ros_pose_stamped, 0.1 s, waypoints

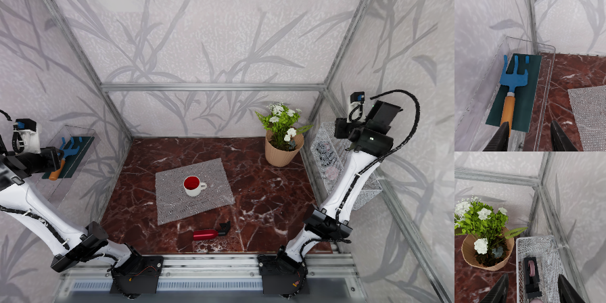R 395 -505 467, 87 -19 -46, -11 -98 18, 52. L 245 480 474, 76 25 -59, 21 -97 -14, 43. Camera -117 -71 939, 62 0 -78, 0 -100 0
right_pose: {position: {x: 0.3952, y: -0.5046, z: 0.4674}, orientation: {x: 0.856, y: -0.002, z: 0.506, w: 0.107}}
right_gripper: {position: 0.0515}
left_pose: {position: {x: 0.2455, y: 0.4805, z: 0.4741}, orientation: {x: -0.891, y: -0.061, z: -0.437, w: 0.111}}
left_gripper: {position: 0.0433}

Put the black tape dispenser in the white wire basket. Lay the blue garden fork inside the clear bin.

right_pose: {position: {x: 0.3903, y: -0.4986, z: 0.4609}, orientation: {x: 0.862, y: -0.002, z: 0.499, w: 0.094}}
right_gripper: {position: 0.0517}
left_pose: {position: {x: 0.2448, y: 0.4778, z: 0.4763}, orientation: {x: -0.887, y: -0.053, z: -0.447, w: 0.107}}
left_gripper: {position: 0.0439}
